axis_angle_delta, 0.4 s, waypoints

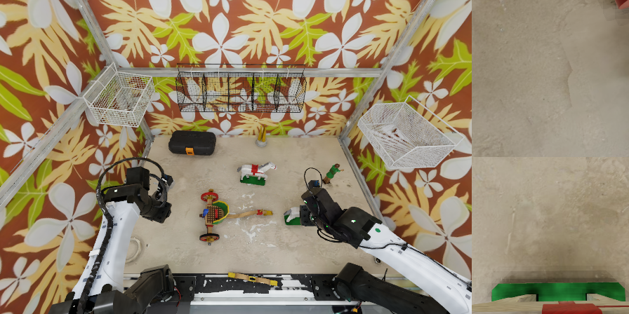R 231 -200 137, 57 0 -82, 1 -100 0, 6. L 221 324 140, 24 -9 -97, -35 -94 0, 32. Camera -50 65 799, 63 0 -78, 0 -100 0

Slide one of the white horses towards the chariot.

right position: 0.1 0.1 -0.5; rotation: 0.07 0.72 0.69 0.6; gripper: 0.0
left position: 0.0 0.0 0.0; gripper: 3.2
